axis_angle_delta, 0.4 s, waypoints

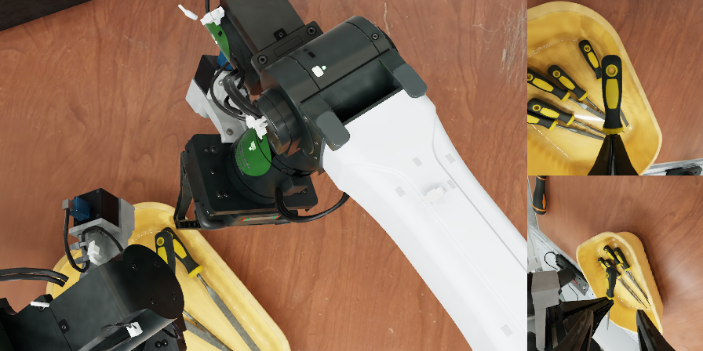R 273 76 154, -31 47 -83, 33 -77 -55, 42. L 193 99 104, 33 -29 -90, 34 -85 40, 3. Camera 144 0 756, 28 5 -96, 18 -98 0

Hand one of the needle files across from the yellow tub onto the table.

right position: 0.0 0.7 -1.1; rotation: -0.69 0.69 0.21 1.3; gripper: 4.2
left position: 0.9 -0.7 1.6; rotation: -0.66 -0.68 -0.33 6.3; gripper: 0.0
